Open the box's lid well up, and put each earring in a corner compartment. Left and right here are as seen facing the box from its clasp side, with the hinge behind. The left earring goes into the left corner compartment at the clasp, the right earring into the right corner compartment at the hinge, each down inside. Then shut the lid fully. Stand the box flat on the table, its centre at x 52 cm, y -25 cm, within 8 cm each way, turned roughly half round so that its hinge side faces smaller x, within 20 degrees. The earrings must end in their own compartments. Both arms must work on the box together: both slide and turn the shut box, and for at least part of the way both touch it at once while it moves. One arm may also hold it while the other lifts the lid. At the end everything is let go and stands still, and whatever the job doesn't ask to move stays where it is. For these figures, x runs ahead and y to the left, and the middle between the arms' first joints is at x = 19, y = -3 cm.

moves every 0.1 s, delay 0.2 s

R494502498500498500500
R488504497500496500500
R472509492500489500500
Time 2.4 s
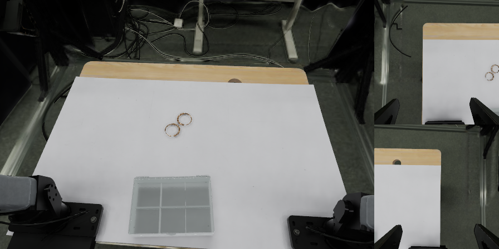C557 R593567338501589546600501496092 L417568346502589546600500496092

R458510487502484500500
R442511482504478500491
R433514479504475500491
R429518477503473500491
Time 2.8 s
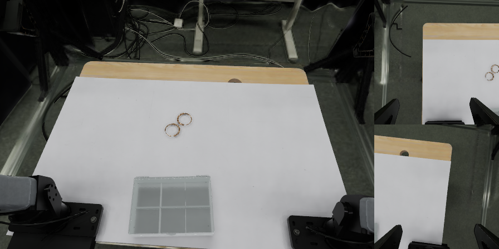C557 R583572335495590543600501509090 L417568346502589546600500496092

R430521477502474500495
R433522472501475500492
R436523468501476500494
R442523461502476500493
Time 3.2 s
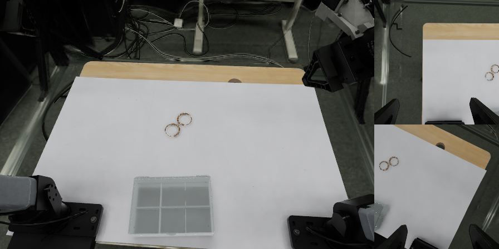C557 R558579327479590539590502544078 L417568346502589546600500496092

R446523456502477501495
R452523449501477501493
R456523445501478501495
R460523442501479501493
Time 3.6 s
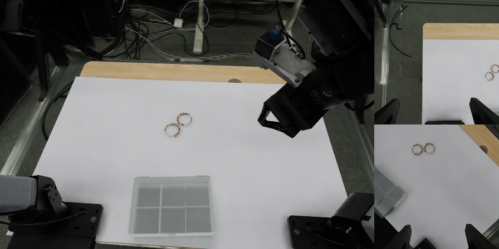C557 R536588312468590529570502571068 L417568346502589546600500496092

R464523441502480501495
R470520448502483501495
R474517455501486501500
R481512470501492501500
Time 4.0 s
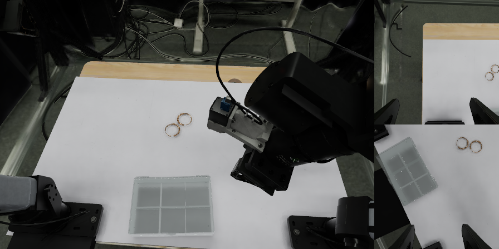C557 R521597291461590518544502590060 L417568346502589546600500496092

R487510480501495500500
R494505492
R496502497
R498500500
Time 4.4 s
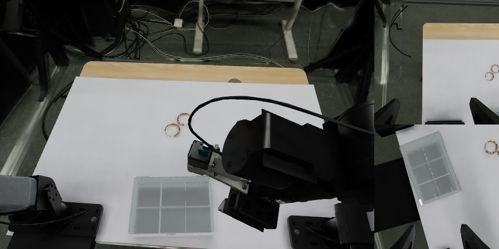C557 R515602280459590513533502594058 L417568346502589546600500496092

R498500500
R498500500
R498500500
hold
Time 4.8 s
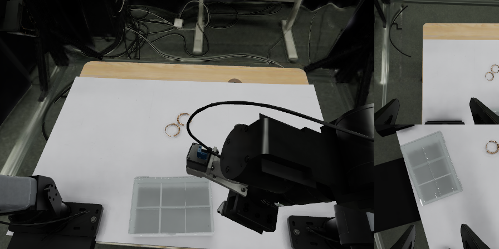C557 R515602280459590513533501594058 L417568346502589546600500496092

hold
hold
hold
R496502497503500498500
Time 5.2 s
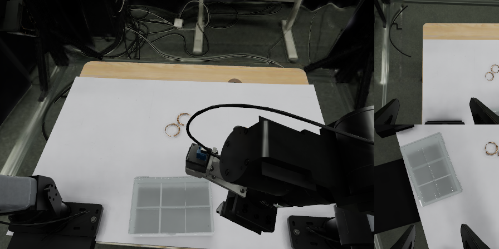C557 R515602280459590514533501594058 L417568346502589546600500496092

R493505494506499497500
R485511488514499493500
R478514484521499491500
R470515481528500489500
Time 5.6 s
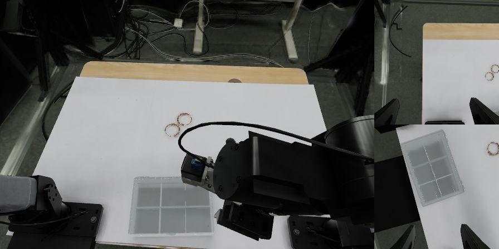C557 R514604277462591516530496595058 L417568346502589546600500496092

R464510483532501490500
R462508484534502492500
R461508485535501493500
R461511489535500494500
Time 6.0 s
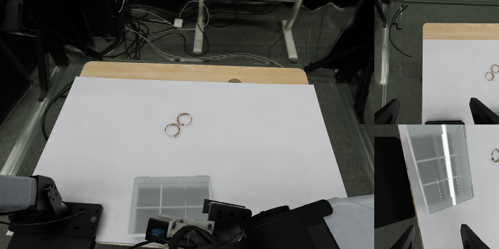C557 R506614267478589539518465592058 L417568346502589546600500496092

R462515493535499494500
R466519500533499494500
R468521504530498495500
R474514506523498498500
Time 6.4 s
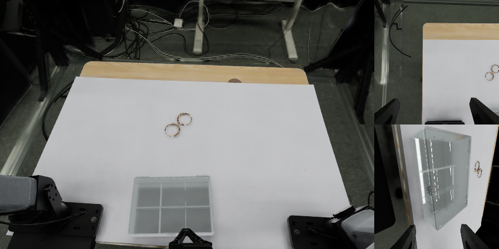C557 R497623262490572569505431573058 L417568346502589546600500496092

R479507505517497500500
R484498502510498503500
R487494500505498504500
R491494499503499503500
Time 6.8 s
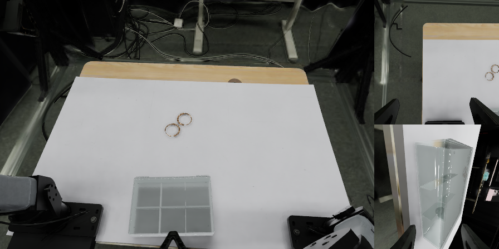C557 R491631263494554584497416554058 L417568346502589546600500496092

R493495499502499502500
R493496499
R494497499
R496497500
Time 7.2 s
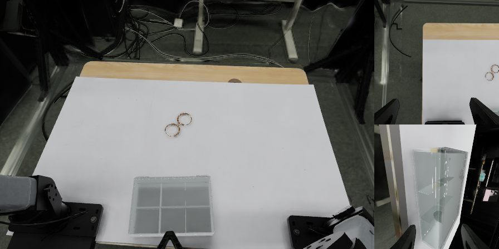C557 R490630263492552585499415552058 L417568346502589546600500496092

R498499500
hold
hold
hold
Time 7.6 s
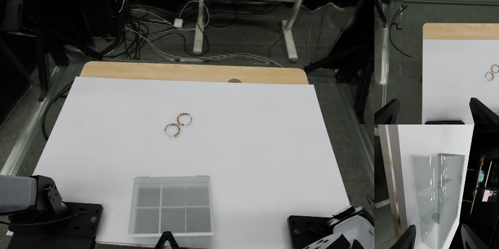C557 R489629263491551585499414551058 L417568346502589546600500496092

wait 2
R501502506
R503504512
R504506521
R508506528501499498500
R506498530
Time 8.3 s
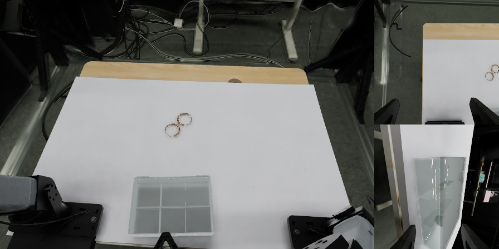C557 R488631263489551585501414552058 L417568346502589546600500496092

R504489526
R501481517
R501478511
R502476508
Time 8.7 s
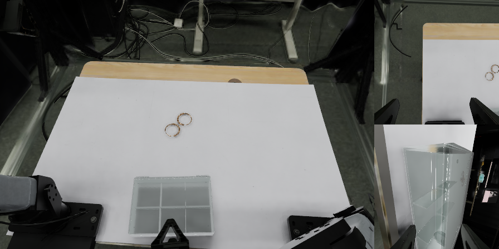C557 R489634270491551586499414551058 L417568346502589546600500496092

R502474508
R502469509
R500466510
R498459515498500502491 L505504500499501500500
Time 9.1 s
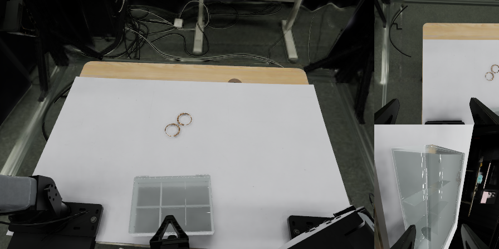C557 R490630271490550586497414550058 L417568346502589546600500496092

R496454520498500503491 L511509501498503501500
R497456531494500507492 L524520502496506502491
R498461540490499511500 L533527503495508503491
R505470545483496515500 L544537503492510504487
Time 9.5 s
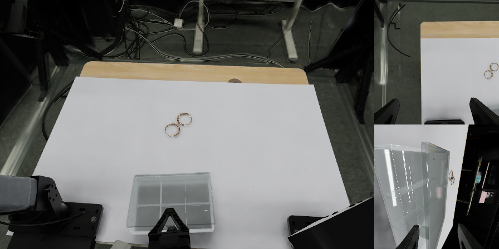C557 R490621274490552585498414552049 L420570346504590544600500492090

R514479544479494515500 L550542503491511505491
R520487535475490514500 L554548505490512505487
R522493526473488514500 L555552506489512506490
R523499519472486515500 L555552505489512506486
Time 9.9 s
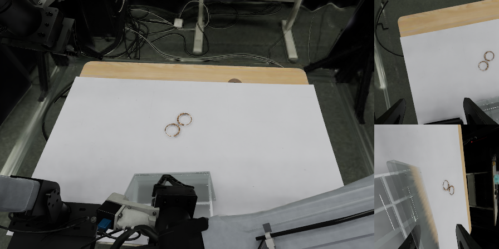C557 R488611288474561574523429567046 L436582347507593535597502475073

R521502515470486517500 L556551505489512506490
R520504512469485520500 L556551505490513506487
R517505510468485522500 L556551504490513506491
R516507508468483524494 L557551504490514506486
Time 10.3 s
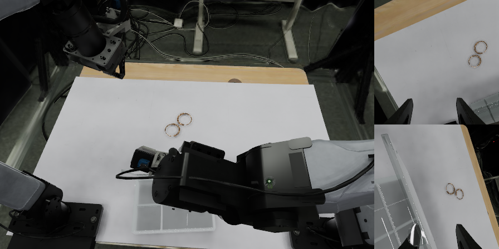C557 R495607300455570555534456584046 L457599349507598521590502457055

R513507506468482527494 L559548506490514506490
R510507504468481529494 L562545510492514504486
R507506501468480530500 L563544511493515502491
R502506496468480531500 L546545508496511500494
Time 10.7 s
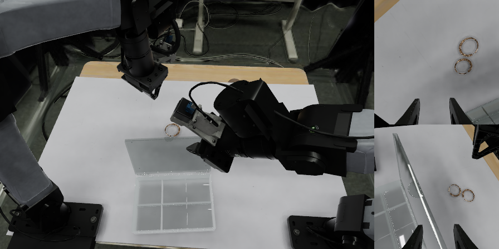C557 R502609312435568534539493592040 L476618349500600505581502442037

R500509492468480530500 L531546506498508498500
R499507485473482525500 L515534502499504498500
R501503481477484520500 L506527497498503500500
R501497479485487513500 L502517494497502501500
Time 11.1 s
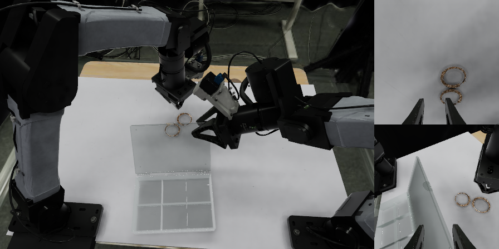C557 R503612320415551512529528592037 L489634353499600501575501434029

R503496481490490508500 L502511495498502500500
R503496484494493506500 L503507496
R504498488496495504500 L503506496
R504499490497496504500 L503505496
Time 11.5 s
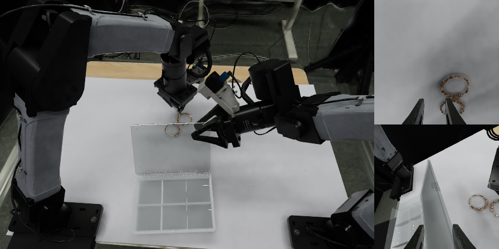C557 R502612318409542498518543589037 L490638353499600500575501434029

R504500491498496503500 L503505496
R504499492498497503500 L502505496
R502498494499498502500 L501504497
R501498497 L500503498
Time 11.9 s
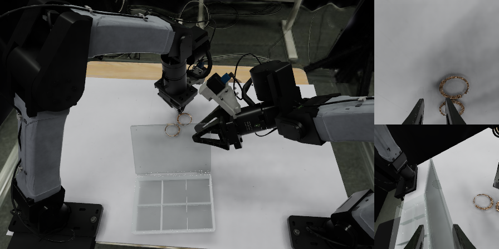C557 R503612317408540495515545588037 L490639352499600500574501433029

R500497499
R500497500
R500497501
R500498501
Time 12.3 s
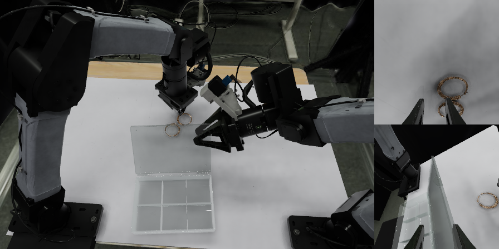C557 R503613315408539493513547587037 L490639352499600499574500432029

R500498501
hold
hold
hold
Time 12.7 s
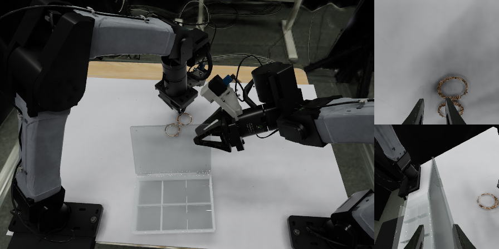C557 R503612315408538493513546588037 L490639352499600499574500432029

hold
L503504499
L505509498
L505513497
L502514497
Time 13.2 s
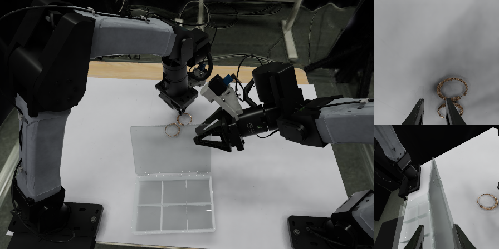C557 R503612315408538493513546588037 L491640352500600500573500432029

L500511499
L499509500
L499505500
L499504500
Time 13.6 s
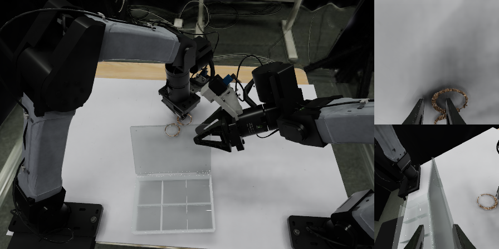C557 R503612315408538493513546588037 L492644351499600499572500431029

L499504500
L499504500
L499504500
L499504500
L499504500
L499504500
L499504500500498500471
L499504500500498500471
L497504498499498501492
L497504498499498501494
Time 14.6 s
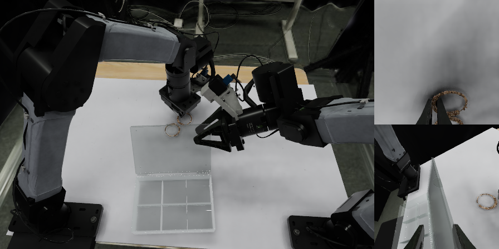C557 R503612315408538494513546588037 L492644352500600500572500431007

L497504498499499501494
L497504498499499501494
L496498498
L496492498
L490476495
L485459493
L478438490
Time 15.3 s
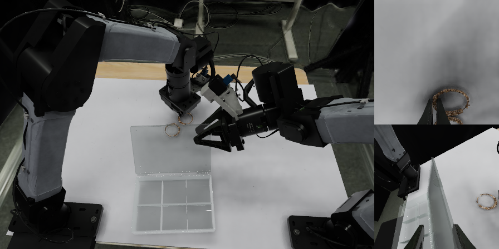C557 R503612315408538494513546588037 L492644351500600499573500431006

L475419492505500496494
L470412490507501496494
L466415487507502496494
L465424478508504497494
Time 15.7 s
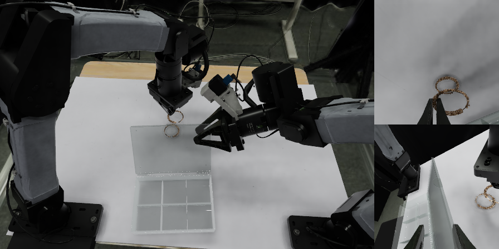C557 R503612315408538494513546588037 L485629344496600495572500431006

L465429471510506498494
L465441457512509500494
L466452447513511502494
L482476441517519505494
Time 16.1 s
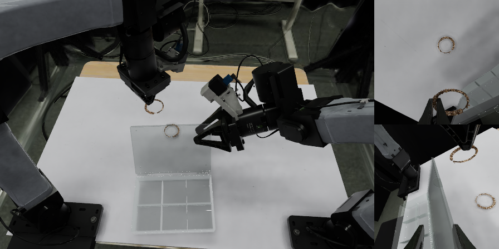C557 R503612315408538494513546588037 L474607335498600499570501428006

L495494443521523506494
L509515452523525509494
L518525464526524508494
L523529470527523508494
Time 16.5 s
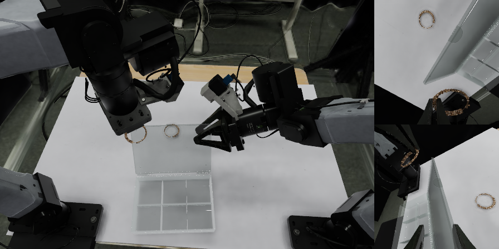C557 R503612315408538494513546588037 L471602312495599514547514413006

L524529473528522507494
L534529481526519506494
L542528488524517504494
L547519502518509501494
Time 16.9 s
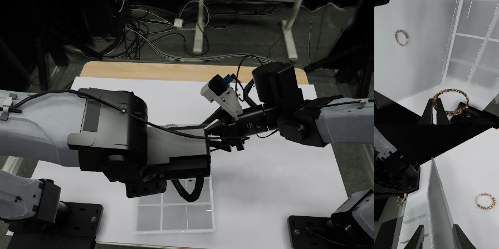C557 R503612315408538494513546588037 L481615297495593537512537408006

L547509512513503499494
L543496515509500496494
L536490514506500494494
L522487513505500495494
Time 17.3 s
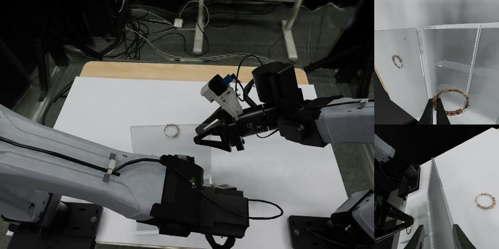C557 R503612315408538494513546588037 L494627294494586550498550413006

L515487511504499495494
L511487509504499495494
L510487509504499495494
L510487509504499495494
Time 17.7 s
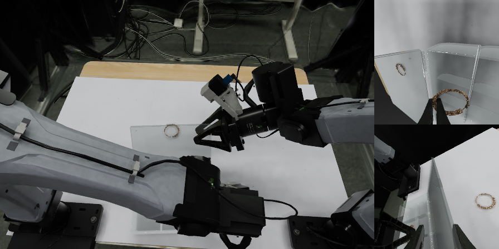C557 R503612315408538494513546588037 L499627295495586551498551414006

L510487509504499496494
L508488508503499496494
L505492505502500498494
L501496503
L501497501
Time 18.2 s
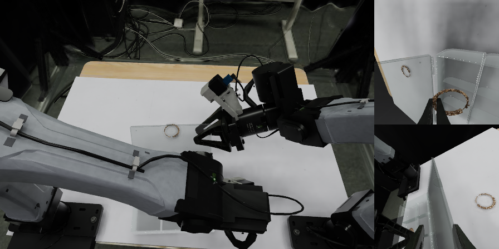C557 R503612315408538494513546588037 L501625296498584554500554416006

L500498500
L500498500
L500498499
L500498499
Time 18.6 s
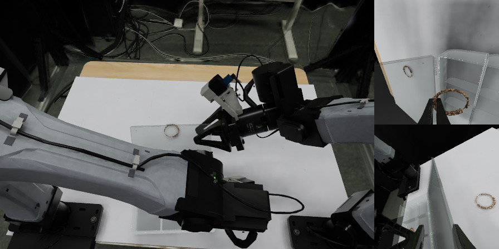C557 R503612315408538494513546588037 L501624297498584554500554416006

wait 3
L503501498500499499494
L506504497
L506512498
L504522501
L504528501
L499531500500499505494
L496531500500499506494
